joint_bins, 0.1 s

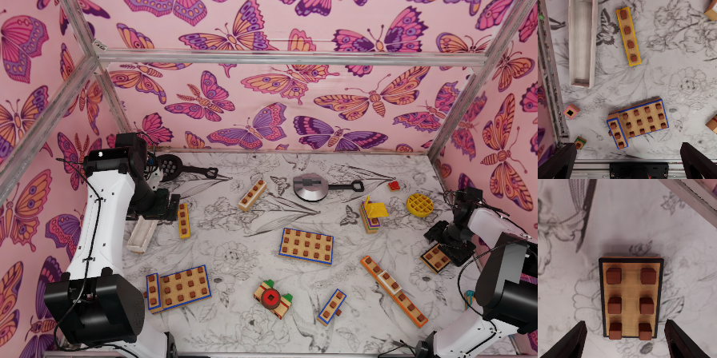R joints -23 99 63 -45 6 33, 304 -446 52, 12 -15 -98, -82 -57 -1, 71. L joints 8 91 96 -85 1 8, 301 343 227, 18 0 -98, -1 -100 0, 95. Camera -116 71 879, 64 -1 -77, 0 -100 1

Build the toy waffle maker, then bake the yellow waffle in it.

128 129 127 130 128 128 192 128 128 128 128 128 128 255
